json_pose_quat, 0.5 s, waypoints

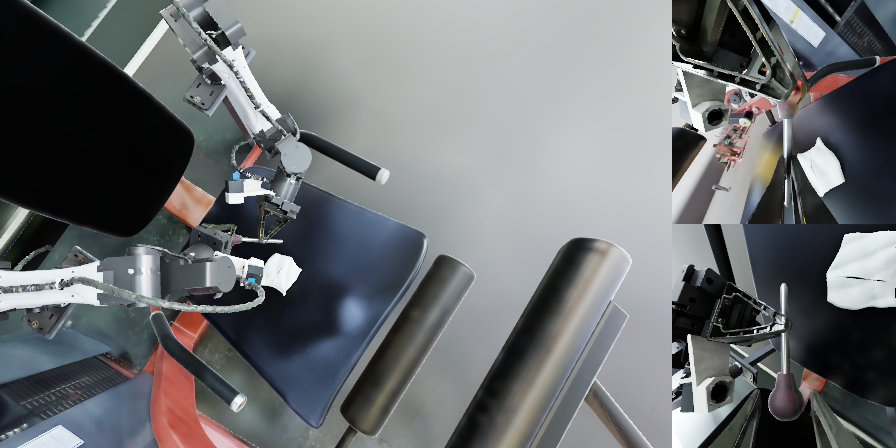R 312 2 257, -2 55 -83, 15 -82 -55, 47. L 363 42 226, 16 -98 -11, -53 1 -85, 7. Camera 540 49 1072, -7 11 -99, 84 54 0
{"right": {"position": [0.312, 0.002, 0.257], "rotation": [0.288, -0.954, -0.077, -0.011], "gripper": 0.047}, "left": {"position": [0.363, 0.042, 0.226], "rotation": [0.128, 0.262, -0.698, 0.654], "gripper": 0.007}}

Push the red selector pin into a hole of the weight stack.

{"right": {"position": [0.312, 0.001, 0.257], "rotation": [0.287, -0.955, -0.077, -0.013], "gripper": 0.004}, "left": {"gripper": 0.000}}
